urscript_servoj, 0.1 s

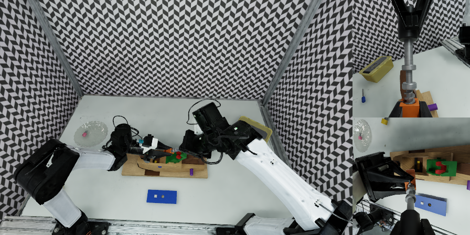R joints 39 74 79 -60 -13 48, 227 -71 256, 28 52 -80, 0 -84 -54, 19. L joints -30 97 38 53 64 23, 255 -16 185, -7 -100 -4, -95 8 -29, 18. Camera -110 -51 817, 65 2 -76, 4 -100 1
servoj([0.6746, 1.2833, 1.3734, -1.0418, -0.2340, 0.8368]) # right
rq_move(202) # right
servoj([-0.5238, 1.6973, 0.6709, 0.9267, 1.1110, 0.3958]) # left
rq_move(207) # left

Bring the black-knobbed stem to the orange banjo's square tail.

servoj([0.6741, 1.2995, 1.3709, -1.0188, -0.2331, 1.4428]) # right
rq_move(234) # right
servoj([-0.5246, 1.6933, 0.6696, 0.9333, 1.1077, 0.3991]) # left
rq_move(255) # left
